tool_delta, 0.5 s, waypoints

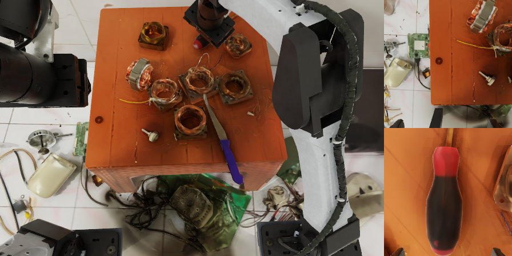R 48 551 478, 0 94 34, 74 23 -63, 68. L -190 367 211, -3 91 41, 100 1 4, 65. Camera 615, 2 93 37, 100 -2 0

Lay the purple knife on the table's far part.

R534533428529507489501 L470569523507502486483
